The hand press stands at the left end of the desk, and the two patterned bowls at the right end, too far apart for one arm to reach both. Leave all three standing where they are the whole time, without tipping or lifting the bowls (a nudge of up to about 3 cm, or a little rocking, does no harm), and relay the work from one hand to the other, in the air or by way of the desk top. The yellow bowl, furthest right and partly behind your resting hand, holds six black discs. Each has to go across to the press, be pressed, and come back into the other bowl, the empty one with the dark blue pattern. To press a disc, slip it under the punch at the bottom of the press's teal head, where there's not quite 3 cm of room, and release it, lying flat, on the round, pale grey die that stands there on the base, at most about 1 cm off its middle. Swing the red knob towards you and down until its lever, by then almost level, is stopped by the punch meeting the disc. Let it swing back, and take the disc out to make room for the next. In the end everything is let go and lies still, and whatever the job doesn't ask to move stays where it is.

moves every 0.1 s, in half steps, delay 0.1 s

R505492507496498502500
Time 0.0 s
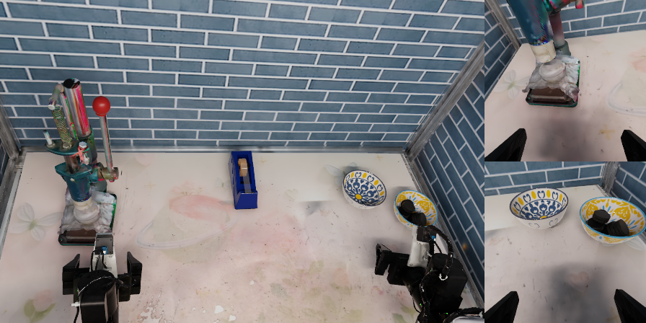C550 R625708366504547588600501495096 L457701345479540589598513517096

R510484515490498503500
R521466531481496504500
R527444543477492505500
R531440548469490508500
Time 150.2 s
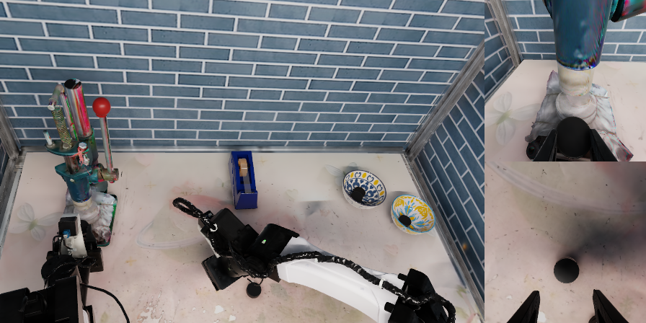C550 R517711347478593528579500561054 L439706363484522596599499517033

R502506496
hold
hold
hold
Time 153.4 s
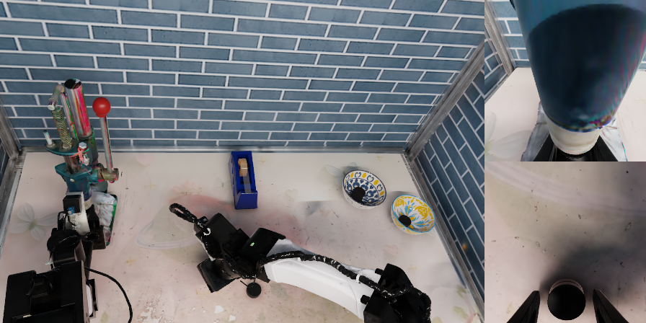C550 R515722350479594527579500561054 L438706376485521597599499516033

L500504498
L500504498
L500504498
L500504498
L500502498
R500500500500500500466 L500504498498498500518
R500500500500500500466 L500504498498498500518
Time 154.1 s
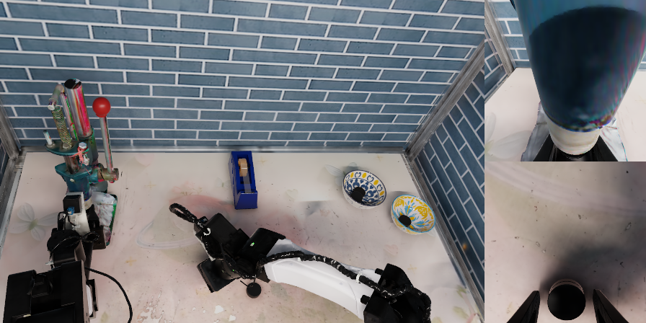C550 R515722350479594527579500561038 L438706376485521597599499516036

R500500500500500500483 L500504498498500500513
R500500500500500500488 L498504496
R500500500500500500488 L498504496
R500500500500500500488 L500504496
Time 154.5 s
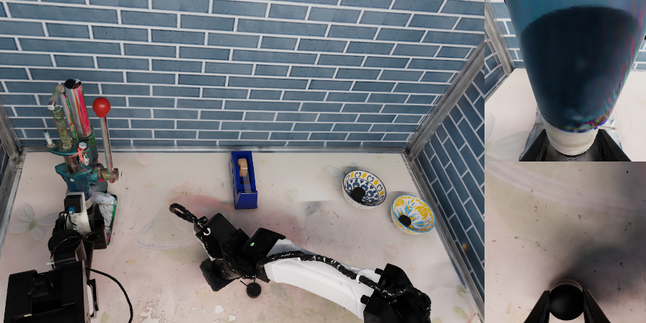C550 R515722350479594527579500561033 L439706376485520597599499515049

R500480500 L502502480
R500460498 L506502464
R514422504500502500490 L510496447
R530394505500506500490 L514490435
R580398523500518500490 L518472418
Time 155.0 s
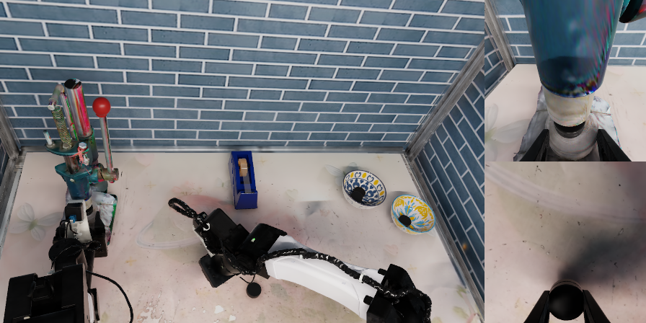C550 R515717351479594527580501561033 L441709369485524596599499516049

R624400539502528500490 L519438408506500503500
R655408550504534502490 L521376440512502503500
R665424556504538502490 L523334479513504506500
R661442555504538500490 L527320509508506503500
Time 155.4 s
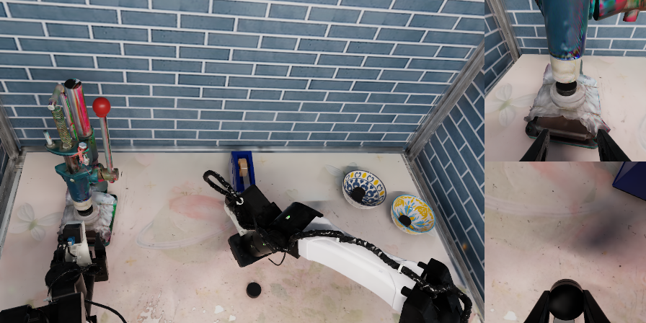C550 R536705360483594530588501547033 L444696357484521597599499516049

R653454552504538500490 L531340514498506500500
R649460554504536500490 L534368516486506496500
R648460558506536501490 L533386512478504495500
R648462562506536501490 L529390509476502495500
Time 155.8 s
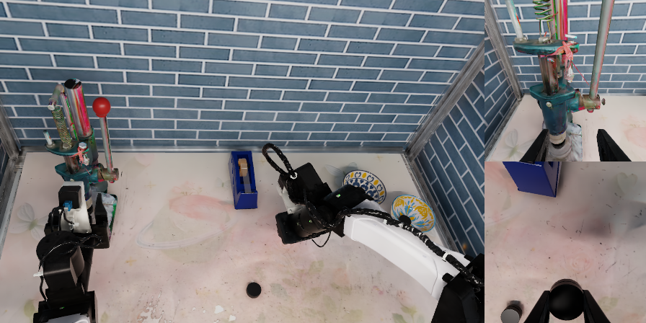C550 R561702372490594533596500528033 L449665362489513598599500511049

R646466563506536501490 L529382507478500495500
R643474565506534501490 L527378509480500496500
R639476569506532501490 L525378511482500496500
R634478574506530501490 L516406532484498496505
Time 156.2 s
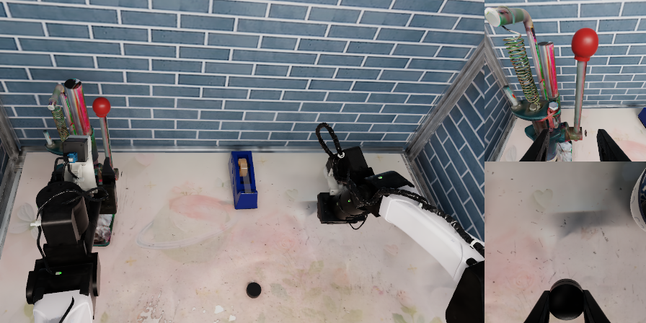C550 R586700384497593536600501505033 L454640367492516598600500508049

R630490580504530500490 L507440557484498496505
R615506566500526500490 L496496584480496496500
R603514552496522500490 L491528596478496495500
R573510533494516499490 L491526575484496498500
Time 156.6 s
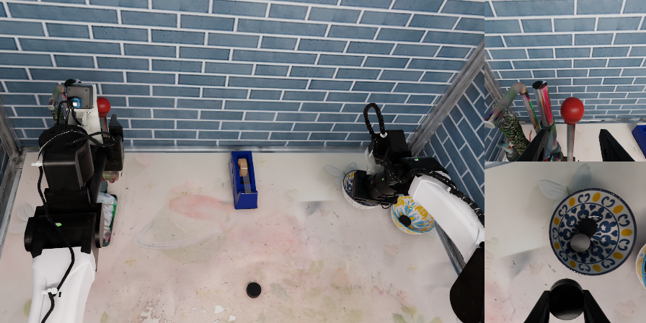C550 R608699398504592539599501487033 L455631380492520598600500508054

R550502524496510500490 L494506554492498499500
R521498507 L495488524
R507500495 L497478506
R495500489 L498482498
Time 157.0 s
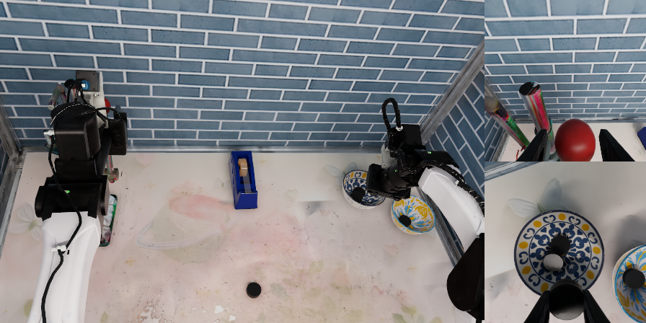C550 R615699402506592539598501482033 L455634387492523597600499508054

R495500491 L498486498
R493500493 L498486498
R495498493 L498486498
R495498495 L498488498
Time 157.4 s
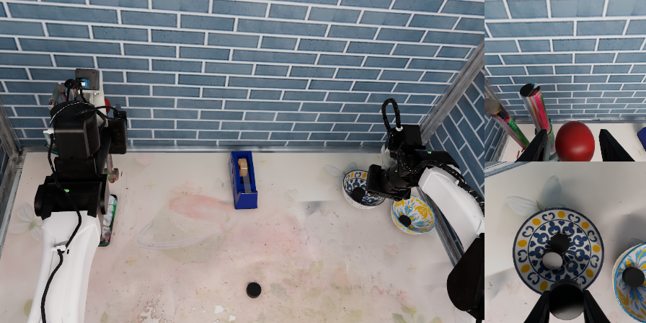C550 R615700402506592538598501482033 L455633387492523597600499509054

R498498496 L498494498
hold
hold
L500496500
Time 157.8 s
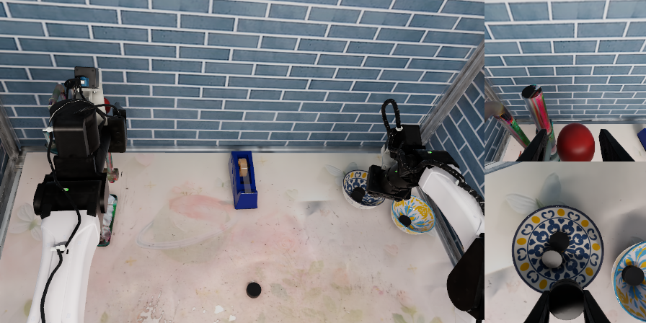C550 R615700401506593537598501482033 L454633387491524597600499509054

L500494500
L500494500
hold
hold
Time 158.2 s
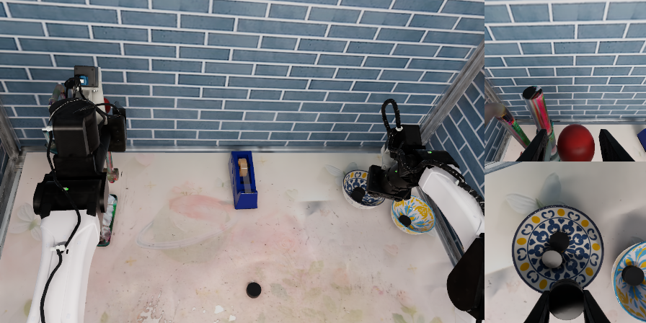C550 R615700401506593537598501482033 L454632387491523597600499509054

hold
L500502500500500500466
L500502500500500500466
L500500500500500500482
